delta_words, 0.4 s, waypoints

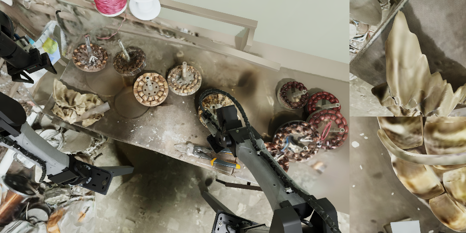R 164 749 97, -9 99 12, 84 1 55, 41. L -468 622 304, 7 99 -11, 91 -2 41, 83. Camera 762, 0 97 24, 100 -1 0

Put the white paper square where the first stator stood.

R left 2 down 7 away 1 tipaway 1 close 1 L left 9 up 6 away 13 tipaway 5 tipleft 3 open 1
